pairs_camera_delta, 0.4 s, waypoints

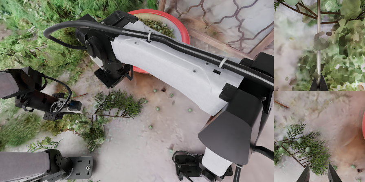R -82 -37 482, -14 28 95, 70 -65 29, 27. L -267 89 554, 40 41 82, -9 91 -42, 3. Camera 571, 2 -40 -92

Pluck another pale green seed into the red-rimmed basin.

R: position x=-13 y=+54 z=+42 rotation rx=-1.1 ry=-0.8 rz=-4.2 grip=+1 | L: position x=+0 y=+0 z=+0 rotation rx=+0.0 ry=+0.1 rz=+0.1 grip=-3
